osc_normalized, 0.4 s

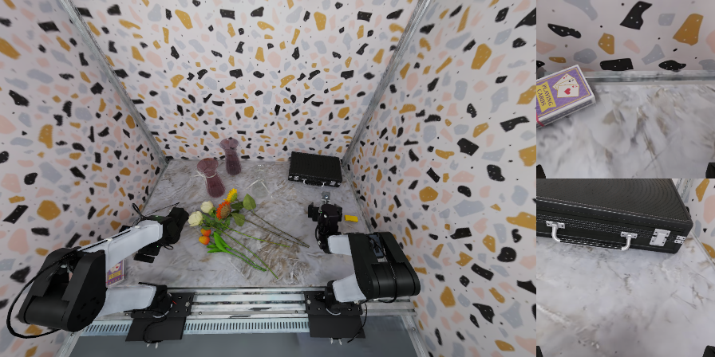R 372 -337 94, 88 -26 -39, -20 -96 19, 98. L 193 425 95, 6 86 -51, 100 -3 6, 98. Camera -54 -52 793, 64 -3 -76, -1 -100 2

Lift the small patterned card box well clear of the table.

[0.000, 0.000, 0.000, 0.000, 0.000, 0.000, -0.99, -0.112, 0.115, -0.061, -0.067, 0.011, 0.286, -1.00]
